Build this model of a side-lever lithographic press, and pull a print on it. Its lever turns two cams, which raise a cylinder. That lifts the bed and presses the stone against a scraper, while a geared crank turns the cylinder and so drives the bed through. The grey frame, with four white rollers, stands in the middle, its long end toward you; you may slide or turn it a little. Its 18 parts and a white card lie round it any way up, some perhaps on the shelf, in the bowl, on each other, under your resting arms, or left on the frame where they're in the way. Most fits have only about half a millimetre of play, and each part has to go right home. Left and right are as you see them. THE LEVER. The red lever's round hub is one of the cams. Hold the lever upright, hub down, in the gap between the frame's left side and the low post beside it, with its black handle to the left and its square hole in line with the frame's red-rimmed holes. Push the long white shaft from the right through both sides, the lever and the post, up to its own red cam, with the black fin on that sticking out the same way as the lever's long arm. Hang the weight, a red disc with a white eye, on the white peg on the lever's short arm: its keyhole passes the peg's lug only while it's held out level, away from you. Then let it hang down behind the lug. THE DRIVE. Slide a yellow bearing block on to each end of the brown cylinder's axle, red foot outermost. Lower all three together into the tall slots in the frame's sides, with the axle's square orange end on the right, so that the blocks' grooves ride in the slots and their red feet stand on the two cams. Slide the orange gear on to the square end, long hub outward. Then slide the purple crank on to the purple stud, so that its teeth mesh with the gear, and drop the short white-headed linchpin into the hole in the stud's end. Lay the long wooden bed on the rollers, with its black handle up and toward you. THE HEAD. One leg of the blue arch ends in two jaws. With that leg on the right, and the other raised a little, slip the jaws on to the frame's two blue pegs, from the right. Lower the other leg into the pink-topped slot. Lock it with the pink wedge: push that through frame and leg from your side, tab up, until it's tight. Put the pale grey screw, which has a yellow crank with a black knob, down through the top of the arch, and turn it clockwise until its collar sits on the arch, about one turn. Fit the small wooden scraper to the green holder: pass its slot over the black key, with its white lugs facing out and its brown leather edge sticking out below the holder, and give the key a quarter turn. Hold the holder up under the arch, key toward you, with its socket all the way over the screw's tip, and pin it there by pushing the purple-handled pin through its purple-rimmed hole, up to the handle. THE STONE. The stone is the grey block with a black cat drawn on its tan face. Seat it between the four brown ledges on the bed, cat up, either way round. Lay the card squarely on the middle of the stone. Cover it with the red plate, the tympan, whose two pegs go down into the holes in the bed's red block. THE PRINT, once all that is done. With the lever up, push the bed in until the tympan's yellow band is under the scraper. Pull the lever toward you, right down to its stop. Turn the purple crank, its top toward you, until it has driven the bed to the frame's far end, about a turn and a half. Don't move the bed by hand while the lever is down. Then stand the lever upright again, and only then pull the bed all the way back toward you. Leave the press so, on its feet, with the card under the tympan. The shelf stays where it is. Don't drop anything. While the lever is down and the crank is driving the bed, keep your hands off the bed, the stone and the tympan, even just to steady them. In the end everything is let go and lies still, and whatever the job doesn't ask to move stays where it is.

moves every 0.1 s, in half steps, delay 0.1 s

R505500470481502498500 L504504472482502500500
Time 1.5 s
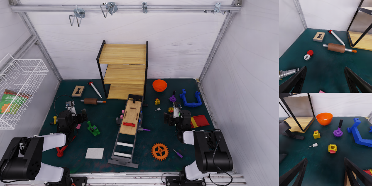C549 R547700389481547586598509517093 L396693388488539591599499514092

R510498440462502497500 L509508444461502499500
R516454420453504495500 L515472425448506498500
R519414417451506493500 L522440419444508497500
R523394416444508491500 L522418412436510497500
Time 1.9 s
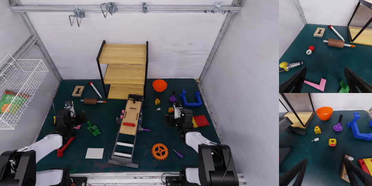C549 R548691382482558579598510514093 L397685381489551585599501512092

R523400406435508487500 L524424400425512495500
R525408396425510485500 L524428392415514496500
R522410386420510484500 L524428385410514495500
R522406394425510485500 L522428394414514494500
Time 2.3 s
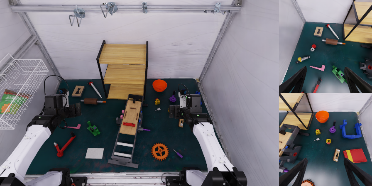C549 R552662374491576564600507506093 L400659374495574567600500507092

R520412401426510485500 L520430401419514495500
R511424434444508489500 L515440433437512496500
R506432464463506492500 L512442462458510498500
R503468470474504496500 L507474468471508499500
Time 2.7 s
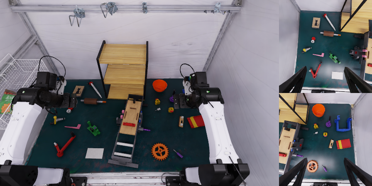C549 R553647371496587549600503503093 L402646371499586551600499503092

R503494470481504496500 L505496468479506499500
R501508471485502497500 L503510469484504500500
R499506480491502498500 L503504479490504500500
R498500490 L501500487494504499500
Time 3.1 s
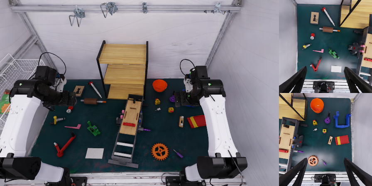C549 R554646368498590543600502502093 L403646368500590544600499501092

R498498492 L502498491
R499498494 L501498494
R500496498
R500496500
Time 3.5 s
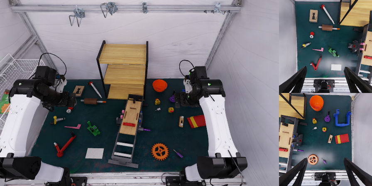C549 R554647367498591542600501501093 L403646367501591542600499499092

R500496502
hold
hold
hold
R489504533506508499460
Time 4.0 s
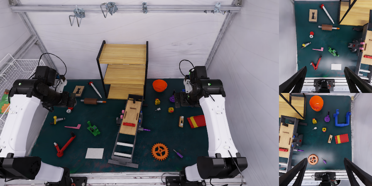C549 R554646367498591542600501501093 L403646367501591542600499499092

R480510564511514495460
R451526598517518494460
R434536619521522493480
R413544619525522494490
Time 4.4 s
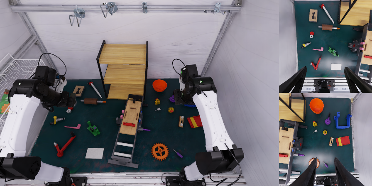C549 R546650377503589545600498498035 L403646367501591542600499499092

R403552611525522494500
R392556598526522498500
R385556587529522499500
R379558572531522501500
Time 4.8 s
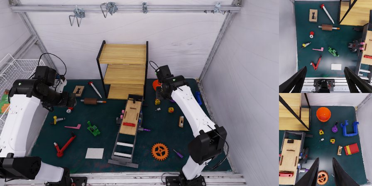C549 R526659391508585552600495494035 L403646367501591542600499499092

R377560560531522503500
R375562544532520507500
R374562534530520507500
R385558519529516508500
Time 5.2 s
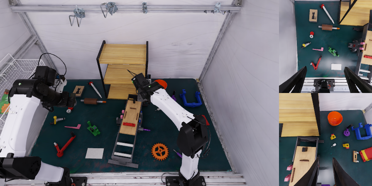C549 R503670396509579561599497489035 L403646367501591542600499499092

R396554510527514508500
R423542504522510505500
R445536501515508505500
R480532511510508500500
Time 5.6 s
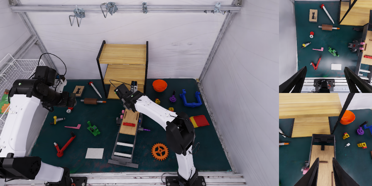C549 R485677395507573568599502488035 L403646367501591542600499499092

R505534519505508497500
R515530519503506495500
R515526513501506496500
R515520511501504496500
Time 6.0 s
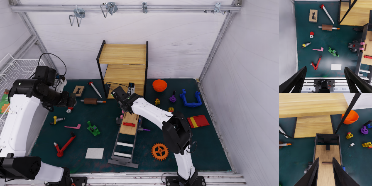C549 R484679395507572569599502488035 L403645367501591542600499499092

R514518509501504496500
R514520509501504496500
R516520508501504494500
R514516507501504494500
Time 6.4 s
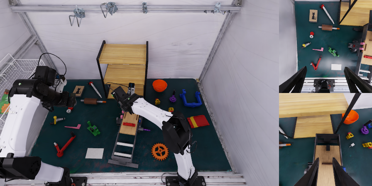C549 R485680396508572569599502487035 L403645367501591542600499499092

R508508506
R503504503
hold
hold
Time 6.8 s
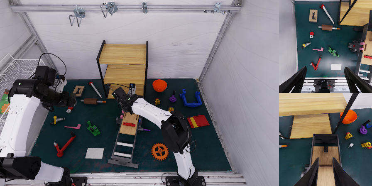C549 R486681397510571569599500485035 L403645367501591542600499499092

hold
hold
R499508513503498505500
R496514526507498511500
R500524533506498509500
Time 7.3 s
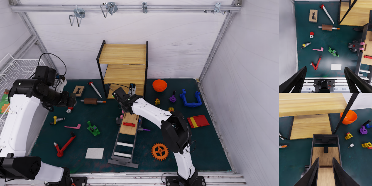C549 R487683398510571570599501485035 L403645367501591542600499499092

R498524535504496509500
R495526532502496508500
R495528524499496504500
R491518514497494505500
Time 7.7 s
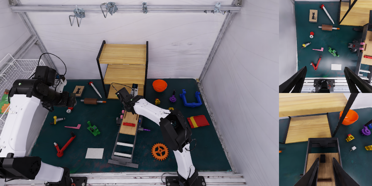C549 R489687403511569571598503483034 L403645367501591542600499499092

R487508507497494505500
R486502501497494505500
R487500499497494505500
R487500499499494504500
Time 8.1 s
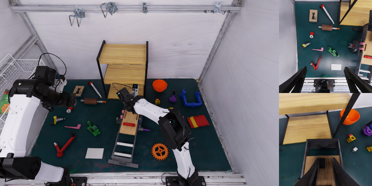C549 R489689404511570571599502483034 L403645367501591542600499499092

R487500499499494504500
R490500500499496504500
R493500497
R496500499
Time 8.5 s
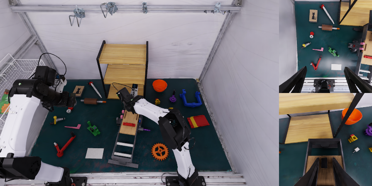C549 R488689404508570571599504485034 L403645367501591542600499499092

hold
hold
hold
R500498500500500500466
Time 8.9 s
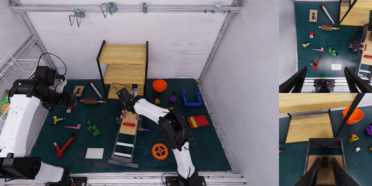C549 R488689404507570571599504485024 L403645367501591542600499499092

R500498500500500500466
R500498500500500500486
R504498499500500498487
R504498499500500498487
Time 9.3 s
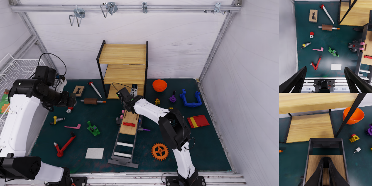C549 R487689404507570571599505486013 L403645367501591542600499499092

R504498499500500498487
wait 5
R502490500
R502480500
R501470498
R503462497
R500452500
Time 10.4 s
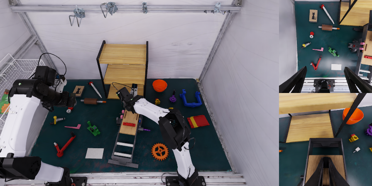C549 R488688404507571570599504486013 L403645367501591542600499499092

R499444502505500503490
R499452504505500503490
R499462504505502505490
R497464505508502506490
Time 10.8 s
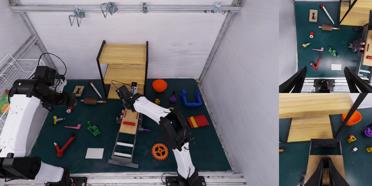C549 R488686403508572569599502487013 L403645367501591542600499499092

R496464507508502506490
R496464507508502508490
R496464509508502508490
R496466507508502508490
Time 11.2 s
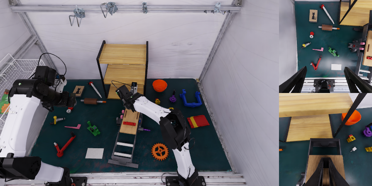C549 R488685403508572569599502487013 L403645367501591542600499499092

R496470507508502506490
R497474505508502506490
R499478502505502505490
R499484502505502503490
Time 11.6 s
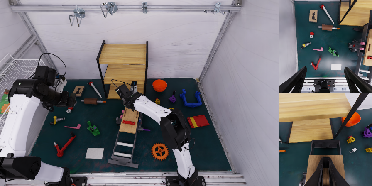C549 R488682404507571570599504486013 L403645367501591542600499499092

R499490502
hold
hold
hold
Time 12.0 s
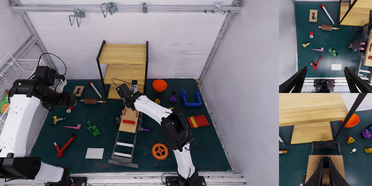C549 R488681404507570571599504486013 L403645367501591542600499499092

R503498495497498497490
R507496488492496494490
R515472486487490489490
R523450484480482484490
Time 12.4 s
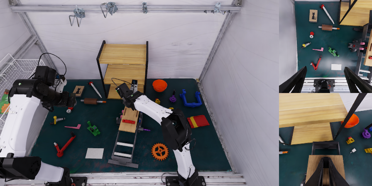C549 R488679404507570571599504486013 L403645367501591542600499499092

R550454486472470478490
R575474486463458474490
R595514477454452470490
R596540471452446470490
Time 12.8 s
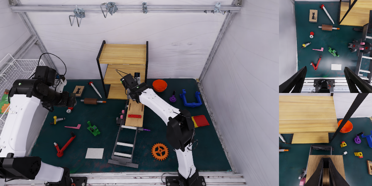C549 R498669406506575566600496496013 L403645367501591542600499499092

R585556459451440475490
R581564450450436479490
R578572438451434485490
R576576431453432491490
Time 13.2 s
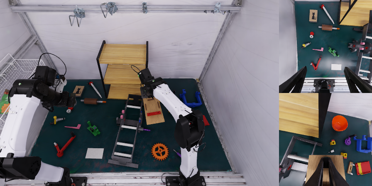C549 R515672404501585552597487518013 L403645367501591542600499499092

R573578419454430497490
R566572414458426504490
R558568408463426511490
R553566401467424516490
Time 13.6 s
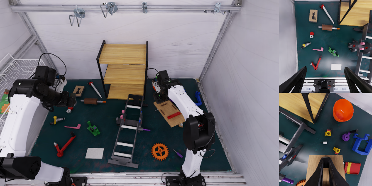C549 R532680396492592537589490544013 L403645367501591542600499499092

R543562393475424522490
R533556389480424529490
R521550388488426536490
R513544390495428540490
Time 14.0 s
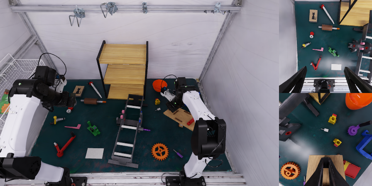C549 R544687384476593526575500567013 L403645367501591542600499499092

R501540393506432544490
R493536395513436546490
R486536405523442546490
R482534416531448546490
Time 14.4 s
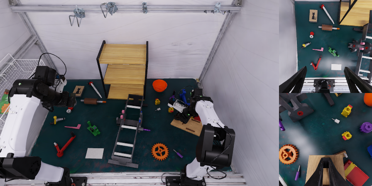C549 R551692370457587524556505582013 L403645367501591542600499499092

R479544427535458543490
R479552437534466539490
R474558453524476533490
R471558466515484529490
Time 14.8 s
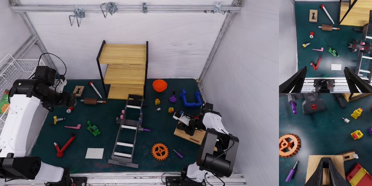C549 R553701360445578529545498589013 L403645367501591542600499499092

R470550476508488525490
R468550479500492525490
R467548473493494524490
R464546468490496525490
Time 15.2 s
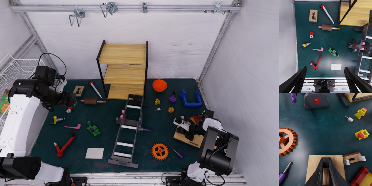C549 R553707360443576532542493590013 L403645367501591542600499499092

R465534467488496526490
R466524469488496526490
R466514471490496525490
R464512471490496525490
